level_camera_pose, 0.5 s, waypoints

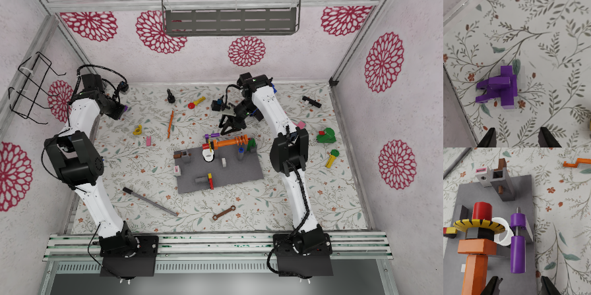R -10 767 454, -68 68 -27, -18 20 96, 32. L -458 806 578, -6 87 49, 84 31 -45, 37. Camera 905, -1 90 44, 100 2 0
R498692364432568473482520596032 L385701394494587549584531455037

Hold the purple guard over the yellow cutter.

R498692364432568473482520596031 L382704395488588547585533460038
